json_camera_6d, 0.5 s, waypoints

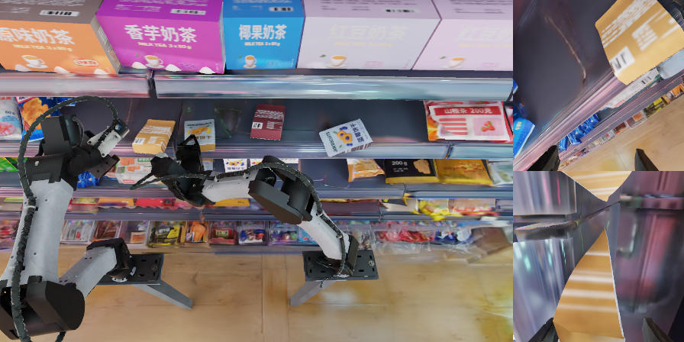R -193 -77 913, -1 -73 69, -1 -69 -73, 63. L -405 -56 794, -6 -22 97, 67 71 21, 59. Camera 1111, 2 -49 -87
{"right": {"position": [-0.193, -0.077, 0.913], "rotation": [-1.000, 0.016, 0.001, -0.012, -0.688, -0.725], "gripper": 0.063}, "left": {"position": [-0.405, -0.056, 0.794], "rotation": [0.736, -0.669, -0.107, 0.674, 0.709, 0.207], "gripper": 0.059}}

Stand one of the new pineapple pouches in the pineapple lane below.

{"right": {"position": [-0.191, -0.078, 0.915], "rotation": [-1.000, 0.024, 0.000, -0.017, -0.700, -0.714], "gripper": 0.032}, "left": {"position": [-0.376, 0.025, 0.847], "rotation": [0.270, -0.961, 0.052, 0.913, 0.239, -0.331], "gripper": 0.060}}
